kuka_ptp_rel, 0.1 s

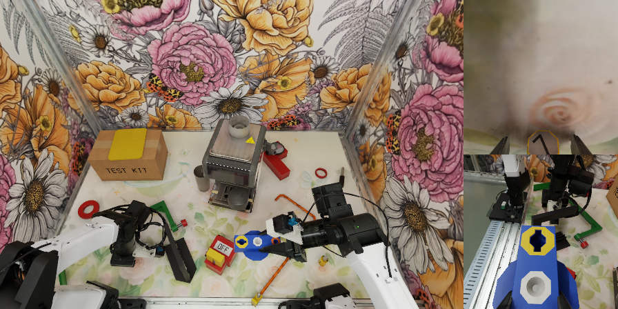R joints 14 49 53 -69 -63 -66, 111 -124 270, -1 91 -41, 100 4 6, 32. L joints -17 76 31 -50 -14 71, 157 298 19, 0 26 -97, -100 -1 0, 51. Camera -124 -52 883, 64 1 -77, 1 -100 -1

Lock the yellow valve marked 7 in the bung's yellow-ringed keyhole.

R: GRIP(0.0)
L: PTP_REL {A1 0.05, A2 0.03, A3 -0.03, A4 0.05, A5 0.00, A6 0.05}
L: GRIP(52.0)
